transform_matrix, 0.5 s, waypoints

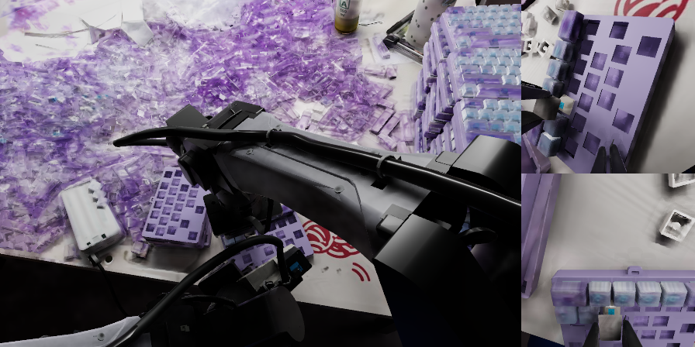R 246 107 50, 4 2 -100, 48 -88 0, 15. L 181 91 27, 68 -5 -73, -56 -68 -48, 2. Camera 52 14 571, 49 14 -86, 16 -98 -7
right matrix: 0.875 0.483 0.038 0.246 0.483 -0.875 0.025 0.107 0.045 -0.003 -0.999 0.050; gripper: 0.015
left matrix: 0.469 -0.559 0.684 0.181 -0.734 -0.677 -0.050 0.091 0.491 -0.479 -0.728 0.027; gripper: 0.002

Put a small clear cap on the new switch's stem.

right matrix: 0.875 0.483 0.034 0.248 0.483 -0.875 0.008 0.106 0.033 0.010 -0.999 0.044; gripper: 0.011
left matrix: 0.482 -0.597 0.642 0.173 -0.749 -0.660 -0.051 0.094 0.454 -0.456 -0.765 0.016
